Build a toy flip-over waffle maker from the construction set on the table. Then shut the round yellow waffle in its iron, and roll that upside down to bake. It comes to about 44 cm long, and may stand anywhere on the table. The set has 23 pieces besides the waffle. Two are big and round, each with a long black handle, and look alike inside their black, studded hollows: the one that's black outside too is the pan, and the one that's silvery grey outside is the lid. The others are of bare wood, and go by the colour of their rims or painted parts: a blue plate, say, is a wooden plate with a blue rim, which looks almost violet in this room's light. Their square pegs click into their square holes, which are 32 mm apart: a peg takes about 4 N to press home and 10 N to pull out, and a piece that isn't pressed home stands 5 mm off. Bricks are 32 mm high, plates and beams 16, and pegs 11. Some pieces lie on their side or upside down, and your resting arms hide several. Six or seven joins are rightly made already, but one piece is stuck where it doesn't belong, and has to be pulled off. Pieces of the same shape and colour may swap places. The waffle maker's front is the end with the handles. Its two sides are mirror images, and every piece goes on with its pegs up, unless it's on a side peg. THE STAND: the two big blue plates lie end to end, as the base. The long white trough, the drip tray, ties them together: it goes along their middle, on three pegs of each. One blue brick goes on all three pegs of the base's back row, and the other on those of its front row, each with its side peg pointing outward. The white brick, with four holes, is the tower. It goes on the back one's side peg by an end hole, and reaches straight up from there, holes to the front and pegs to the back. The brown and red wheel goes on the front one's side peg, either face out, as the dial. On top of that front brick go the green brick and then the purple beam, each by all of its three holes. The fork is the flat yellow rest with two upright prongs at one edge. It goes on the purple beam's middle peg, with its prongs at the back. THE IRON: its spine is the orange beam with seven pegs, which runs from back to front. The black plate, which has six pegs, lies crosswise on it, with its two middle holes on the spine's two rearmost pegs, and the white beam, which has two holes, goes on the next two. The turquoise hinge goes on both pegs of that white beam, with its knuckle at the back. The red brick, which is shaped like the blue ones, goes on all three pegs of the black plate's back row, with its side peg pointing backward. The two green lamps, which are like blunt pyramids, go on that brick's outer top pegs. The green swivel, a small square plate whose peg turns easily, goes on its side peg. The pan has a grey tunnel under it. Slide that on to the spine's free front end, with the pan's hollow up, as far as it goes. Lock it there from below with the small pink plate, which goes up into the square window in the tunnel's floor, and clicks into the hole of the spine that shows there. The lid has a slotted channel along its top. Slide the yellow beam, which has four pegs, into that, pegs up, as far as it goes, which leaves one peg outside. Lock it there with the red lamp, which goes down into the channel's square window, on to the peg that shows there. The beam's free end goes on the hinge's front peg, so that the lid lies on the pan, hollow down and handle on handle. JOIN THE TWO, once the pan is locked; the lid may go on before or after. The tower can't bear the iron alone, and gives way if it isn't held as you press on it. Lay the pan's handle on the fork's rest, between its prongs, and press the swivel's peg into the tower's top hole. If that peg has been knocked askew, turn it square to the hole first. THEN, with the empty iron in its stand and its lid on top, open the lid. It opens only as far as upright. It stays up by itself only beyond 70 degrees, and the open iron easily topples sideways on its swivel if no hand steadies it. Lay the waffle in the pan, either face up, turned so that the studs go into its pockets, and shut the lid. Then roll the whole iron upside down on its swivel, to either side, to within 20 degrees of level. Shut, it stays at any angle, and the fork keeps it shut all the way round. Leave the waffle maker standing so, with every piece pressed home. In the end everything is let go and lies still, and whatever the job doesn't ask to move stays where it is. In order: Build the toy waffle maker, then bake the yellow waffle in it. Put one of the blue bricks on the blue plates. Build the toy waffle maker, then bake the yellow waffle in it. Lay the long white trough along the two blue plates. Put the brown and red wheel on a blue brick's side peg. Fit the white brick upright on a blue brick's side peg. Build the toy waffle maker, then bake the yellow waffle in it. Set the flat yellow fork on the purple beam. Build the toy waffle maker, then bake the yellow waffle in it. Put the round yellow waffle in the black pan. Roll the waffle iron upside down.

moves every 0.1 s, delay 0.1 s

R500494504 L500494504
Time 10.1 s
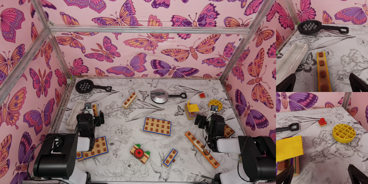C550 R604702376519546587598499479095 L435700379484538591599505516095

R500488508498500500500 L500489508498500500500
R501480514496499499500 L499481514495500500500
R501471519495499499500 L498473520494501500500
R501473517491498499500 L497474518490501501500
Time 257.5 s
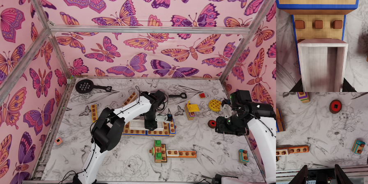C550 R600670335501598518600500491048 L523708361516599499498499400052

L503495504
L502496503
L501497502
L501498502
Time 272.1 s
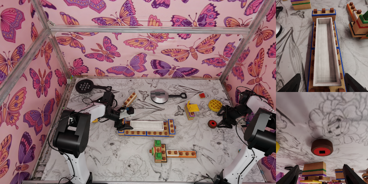C550 R620705368463592514467501405077 L497702364581559501498505400077

L504508494494500496500
L504508494494500496500
L504508493494500496500
R499500499 L504508493493501496500
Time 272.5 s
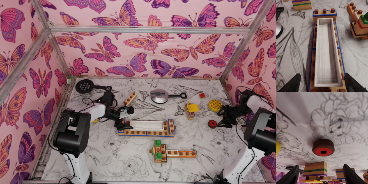C550 R620705369463592514467501406077 L497702364581558502498506400077

R499500498 L504508493493501497500
R499500498 L504508493493501497500
R499500498 L504507494494501497500
R499500498 L504507494494501497500
R499500498 L504507494494501497500
R499500498 L504507494494501497500
R499500498 L504507494494501497500
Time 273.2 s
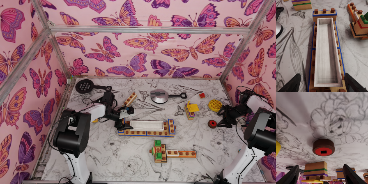C550 R620705369463592514466501406077 L497703364581558501498505400077

R499500498 L504505495495500497500
L503502496497500497500
L502500497
L501501497
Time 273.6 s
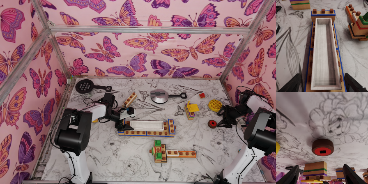C550 R620705369462592514466500406077 L498704363582557499498501400077

L501502497
L500502498
hold
hold
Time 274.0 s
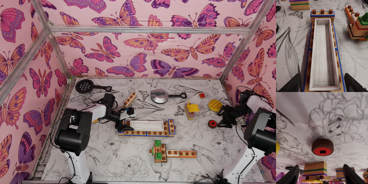C550 R620705369462592514466500406077 L498704363583556498498501400077

hold
R494509501500494500500 L510507498
R489518502499488500500 L521513496501499500500
R487525502499489500500 L526516497
R486528503500492500500 L525516501
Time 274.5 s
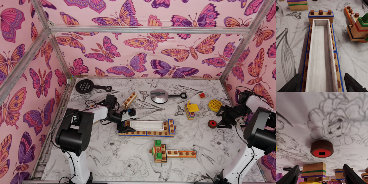C550 R619707369461591511470498405077 L502706360583555497497500400077

R490523503502495499500 L517512510503497501500
R493519503502497499500 L512510511503496501500
R495515504502498499500 L507508510503496502500
R496513504 L505507507503497502500
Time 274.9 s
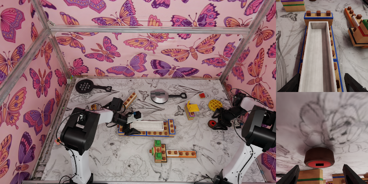C550 R616713369460591509474498404077 L508710360584554497496499400077

R496510502 L502506506503498502500
R497508501 L500506506502498503500
R496507500 L499505505502498503500
R496506500 L499505505502498503500
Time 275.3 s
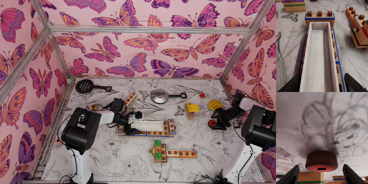C550 R616714370461591510474499403077 L509710360584554498497500400077

R496506500 L499504505502498503500
R496506499 L498504504502498503500
R497506499 L498504504502499503500
R497506499 L498504504502499502500
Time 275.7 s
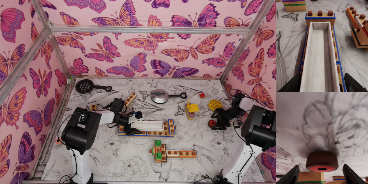C550 R616714370461591510474500403077 L509710361584554498497500400077

R496506499 L498504504502499502500
R496506499 L499504504502499502500
R496506499 L498503504502499502500
R496506499 L498503504502499502500
R496506499 L499503504502499502500
R497505499 L498503504502499502500
R499503500 L499503504502499502500
L499503504502499502500
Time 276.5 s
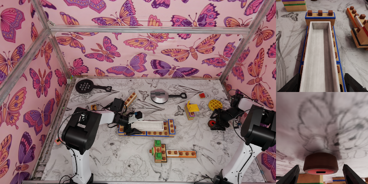C550 R615716370460591509475499403077 L509711361584554498497500400077

L499503504502499502500
L498503504502499502500
L499503504502499502500
L499503504502499502500
L498503504502499502500
L498503504502499502500
L499503504502499502500
L498503504502499502500
L498503504502499502500
R500500500500500499460 L499502503502499502460
R500500500500500499460 L499502503502499502460
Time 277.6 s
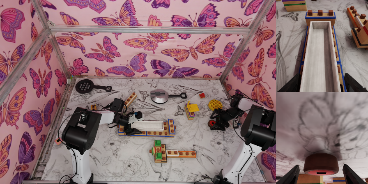C550 R615716370461591509475499403068 L509711361584554498498500400069

R500500500500500499478 L498502503502499502477
R500500500500500500486 L499503501501500502486
R500500500500500500486 L499503501501500502486
R500500500500500500486 L499503501501500502486
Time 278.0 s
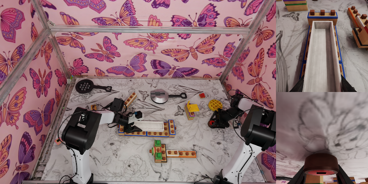C550 R615716370461591509475499403051 L509711361584554499498500400052

L499503501
L499503501
L499503501
L499503501
L499503501
L499503501
L499503501
L499502501
L499502502
L499502502
L499501502
L499502501
L499502502
R500489500 L500502501
R500478500 L500502500500500500490
R495471499504491501490
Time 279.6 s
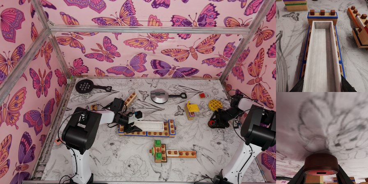C550 R615716370460591509475499403051 L509711361584554499498500400052

R490466500508482502490 L500502500
R483468500515471503490 L499503500
R477470500519463506490 L499503500
R475472500523459507490 L499503500
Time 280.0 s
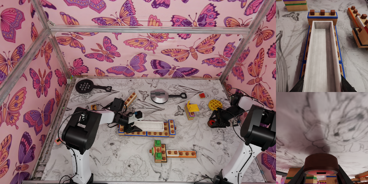C550 R613713368458591506487500401051 L509711361584554499498500400052

R474475499525458508490 L499503500
R474476499527457509490 L499503500
R473477497528457509490 L499503500
R472478496529457509490 L499502500
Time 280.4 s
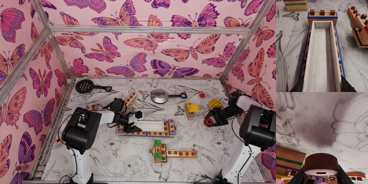C550 R606709368449586504530522407051 L509711361584554499498500400052

R472478496530458510490 L499503500
R473477496532459510490 L499503500
R473476497533460511490 L499503500
R473476496534460511490 L499503500
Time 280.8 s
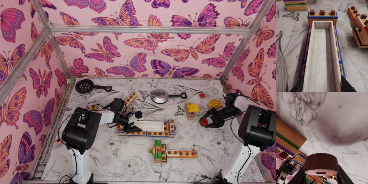C550 R600708366442581502557542429051 L509711361584554499498500400052

R473475497535461512490 L499503500
R473475496537462512490 L499503500
R473475496538463512490 L499503500
R474474496539464512490 L499503500
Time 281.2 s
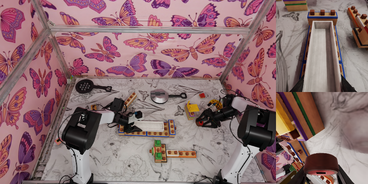C550 R592706364433574500572565475051 L509711361584554499498500400052

R474473498540465513490 L499503500
R475474497540466513490 L499503500
R475474497541467514490 L499503500
R475474496542469514490 L499503500
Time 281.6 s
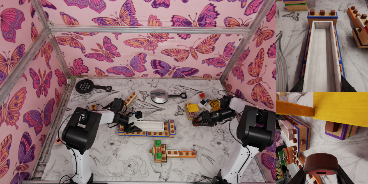C550 R586704363427568499566572522051 L509711361584554499498500400052

R475473496543470514490 L499502500
R476474496544471515490 L499503500
R477474498545472515490 L499503500
R477475498545474515490 L499503500
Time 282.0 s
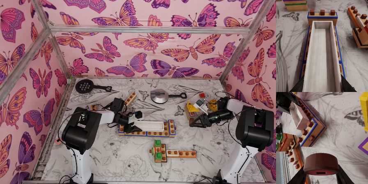C550 R580702361420560498546562564051 L509711361584554499498500400052

R477477497545475515490 L499503500
R478480497546476515490 L499503500
R479482499548478515490 L499503500
R482502501543482514490 L499503500
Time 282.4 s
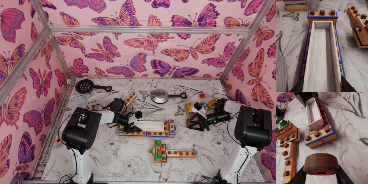C550 R574701359415552498519535592051 L509711361584554499498500400052

R485521501537486513490 L499503500
R485530503526491510490 L499502500
R485532505517496507490 L499502500
R485519508512499505490 L499503500
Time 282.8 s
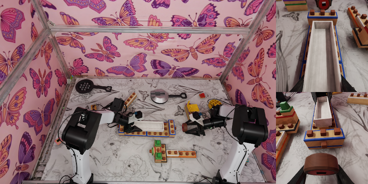C550 R570710357411545499503509600051 L509711361584554499498500400052

R487508510509501505490 L499503500
R492500510506502505490 L499502500
R495496508503502506490 L499503500
R497495506501502505490 L499503500
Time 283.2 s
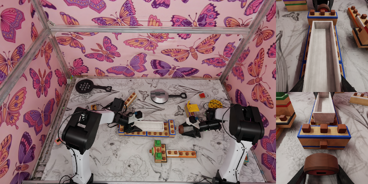C550 R567715358411545501501500600051 L509711361584554499498500400052

R497495504500501504490 L499503500
R498495503500501503490 L499503500
R498495503500501503490 L499503500
R498495503500501503490 L499503500
R498495503500501503490 L499502500
R498495503500501503490 L499502500
R498495503500501503490 L499503500
R498495503500501503490 L499502500
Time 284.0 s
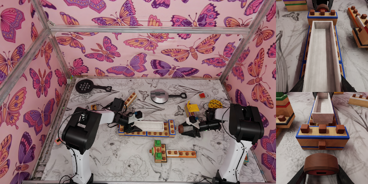C550 R567715359410544502501499600051 L509711361584554499498500400052

R498496503 L499503500
R499497502 L499503500
R499497502 L499503500
R500497502 L499503500
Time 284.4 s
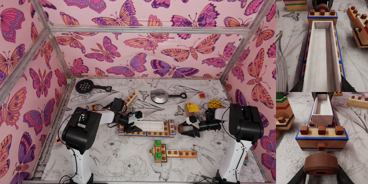C550 R566714359409542502502500600051 L509711361584554499498500400052

R500497502 L499503500
R500497502 L499503500
R500497502 L499502500
R500497502 L499503500
R500498501 L499503500
L499503500
L499503500
